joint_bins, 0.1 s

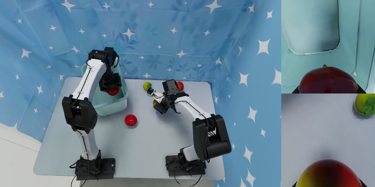R joints 13 83 48 -29 -12 -39, 312 -120 79, 36 30 -88, 79 -60 12, 62. L joints -14 112 113 -90 3 -24, 356 130 190, 0 -5 -100, 17 -98 5, 62. Camera -121 -13 915, 52 0 -85, -4 -100 -2

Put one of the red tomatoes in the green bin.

123 139 138 128 126 126 150 131 131 121 133 128 129 153
